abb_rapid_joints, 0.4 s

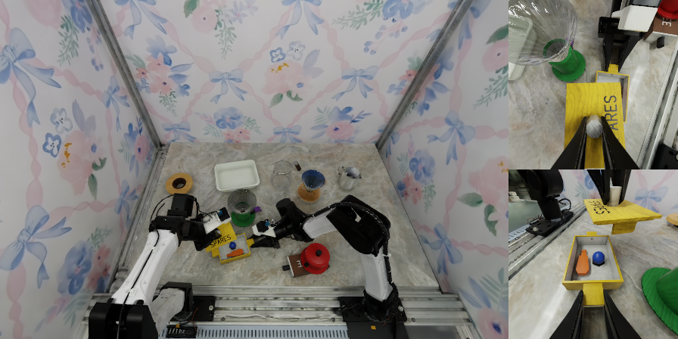R joints 43 121 51 29 -56 -37, 215 83 22, -26 89 -37, 96 28 1, 26. L joints -3 59 39 -49 30 55, 210 210 110, 27 -52 -81, -90 -44 -2, 18. Camera -120 83 879, 63 0 -78, 0 -100 1
T_ROB_R: MoveAbsJ [42.7,121.2,51.5,28.6,-56.1,-37.0], vmax, fine, tool0;
T_ROB_R: g_MoveTo 25.7;
T_ROB_L: MoveAbsJ [-2.9,59.3,39.3,-48.6,29.7,55.2], vmax, fine, tool0;
T_ROB_L: g_MoveTo 17.9;

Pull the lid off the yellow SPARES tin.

T_ROB_R: g_MoveTo 0.0;
T_ROB_L: MoveAbsJ [15.4,59.9,38.0,-51.7,31.5,61.7], vmax, fine, tool0;
T_ROB_L: g_MoveTo 0.0;
